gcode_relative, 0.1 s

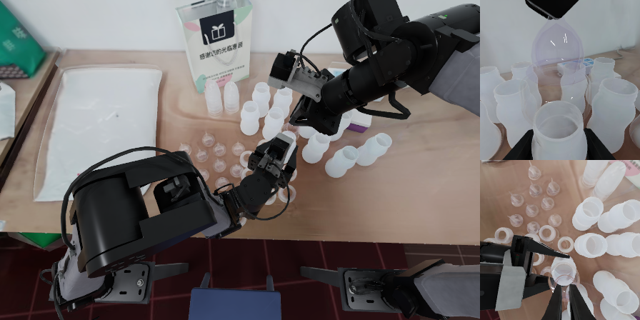R 314 -94 185, 16 47 -87, 94 -35 -2, 9. L 308 -90 78, 86 -51 -7, -51 -86 -1, 49. Camera 53 5 573, 40 2 -92, 3 -100 -1

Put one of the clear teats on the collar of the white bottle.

T1 G91 G1 X0.0 Y0.0 Z0.0 A0.0 B0.0 C0.0 S4.6
T2 G91 G1 X-0.1 Y0.0 Z1.0 A0.0 B0.0 C0.0 S7.1
